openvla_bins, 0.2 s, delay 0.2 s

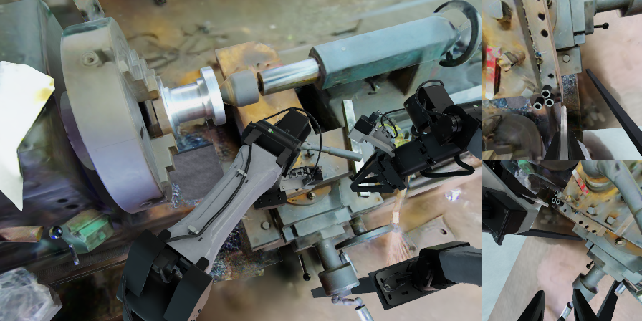R 241 45 655, -68 44 58, 45 -37 81, 29. L 50 76 700, 2 40 91, 17 90 -40, 7. Camera 893, 0 -41 -91

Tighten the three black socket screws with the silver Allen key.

128 128 128 128 128 128 83 129 129 128 128 128 128 0
